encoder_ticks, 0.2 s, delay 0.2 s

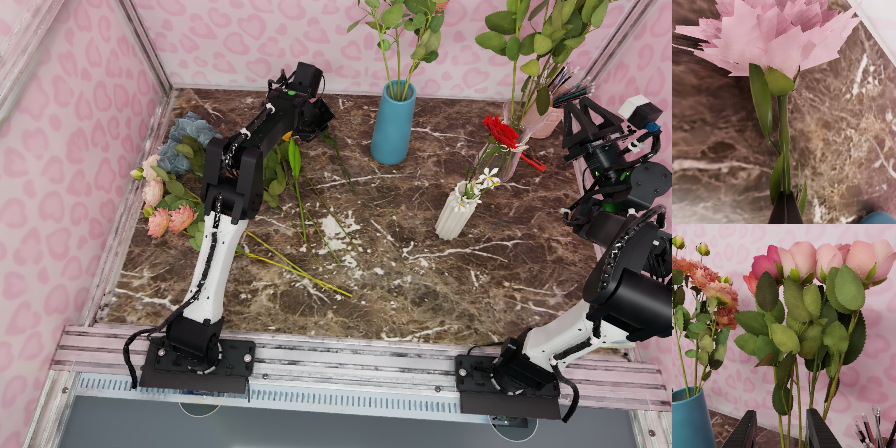R joints -27 97 47 76 -50 23, 430 -378 313, 86 41 29, 45 -89 -5, 32. L joints -16 148 130 -39 6 -52, 592 109 36, 48 -26 -84, 44 -76 48, 0. Camera -122 28 871, 46 3 -89, 6 -100 0
1745,3156,2587,2911,1482,2305,32,1862,3736,3524,1607,2120,1453,0

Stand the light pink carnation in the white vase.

1745,3156,2587,2911,1482,2305,32,1848,3500,3315,1698,2116,1563,0
